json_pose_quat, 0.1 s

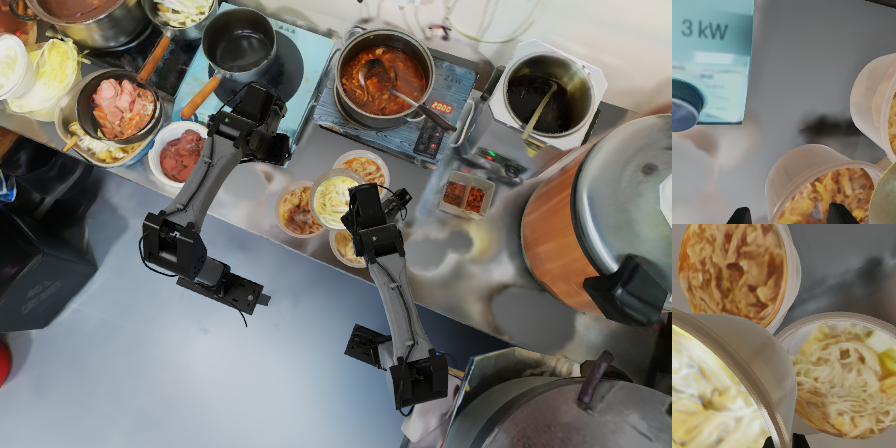R 254 -51 164, 31 20 -93, -41 -85 -32, 8. L 333 185 163, 22 -25 -94, 12 -95 28, 39. Camera 21 -86 1267, 18 8 -98, 37 -93 0
{"right": {"position": [0.254, -0.051, 0.164], "rotation": [0.135, -0.954, 0.234, -0.127], "gripper": 0.008}, "left": {"position": [0.333, 0.185, 0.163], "rotation": [0.137, 0.982, 0.076, 0.103], "gripper": 0.039}}

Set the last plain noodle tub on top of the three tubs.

{"right": {"position": [0.254, -0.052, 0.163], "rotation": [0.131, -0.955, 0.233, -0.131], "gripper": 0.039}, "left": {"rotation": [0.136, 0.982, 0.076, 0.103]}}
